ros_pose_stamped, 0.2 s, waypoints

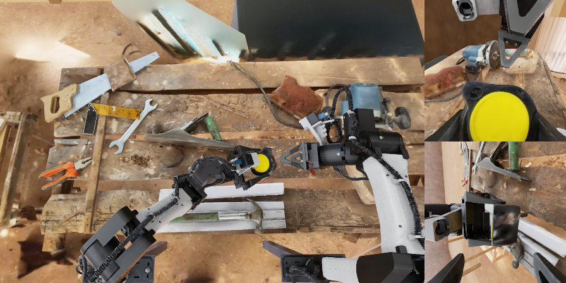R 313 -199 231, 6 80 -60, 16 -60 -78, 76. L 311 -130 175, 26 -96 -13, -97 -26 2, 75. Camera 161 16 924, 28 0 -96, -1 -100 0
right_pose: {position: {x: 0.3133, y: -0.1993, z: 0.2308}, orientation: {x: -0.892, y: -0.058, z: -0.063, w: 0.443}}
right_gripper: {position: 0.0760}
left_pose: {position: {x: 0.3112, y: -0.1299, z: 0.1750}, orientation: {x: 0.600, y: -0.451, z: 0.520, w: 0.408}}
left_gripper: {position: 0.0754}

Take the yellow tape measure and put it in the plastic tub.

right_pose: {position: {x: 0.3106, y: -0.1994, z: 0.2298}, orientation: {x: -0.893, y: -0.054, z: -0.054, w: 0.444}}
right_gripper: {position: 0.0750}
left_pose: {position: {x: 0.3117, y: -0.1319, z: 0.1839}, orientation: {x: 0.595, y: -0.450, z: 0.528, w: 0.407}}
left_gripper: {position: 0.0338}
